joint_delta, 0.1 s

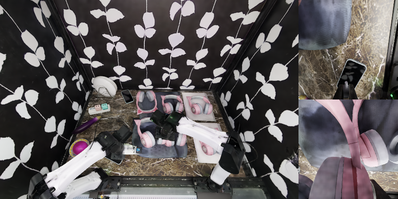R joints 53 100 84 -66 4 56, 224 -34 145, 14 8 -99, -7 -99 -9, 58. L joints -40 59 48 -68 -3 54, 145 193 133, 18 -9 -98, -98 8 -19, 10. Camera -109 58 897, 64 -1 -77, 0 -100 2

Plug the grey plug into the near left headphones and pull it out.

R544585575457550612459 L612528467502530627490
